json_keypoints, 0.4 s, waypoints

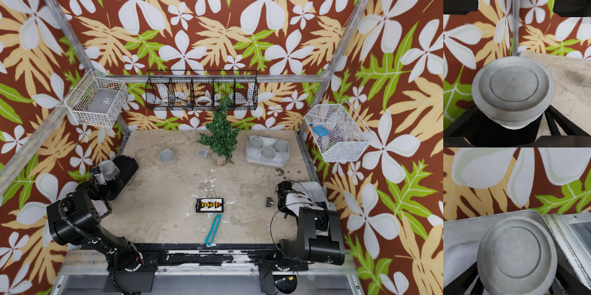R 151 -470 76, -13 -87 -48, -99 14 3, 76. L 358 501 99, 92 21 -32, 22 -98 0, 90. Camera -119 -57 906, 63 0 -78, -1 -100 0
{"right": {"points": [167.2, -365.7, 134.0, 199.0, -476.2, 74.9, 103.5, -463.2, 77.8]}, "left": {"points": [247.1, 476.3, 137.5, 370.0, 447.3, 98.9, 346.0, 555.1, 99.2]}}

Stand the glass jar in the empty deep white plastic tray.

{"right": {"points": [168.5, -381.8, 119.5, 186.0, -492.9, 61.5, 107.6, -476.6, 62.0]}, "left": {"points": [257.5, 478.9, 128.2, 380.2, 450.3, 88.8, 355.5, 557.9, 88.1]}}
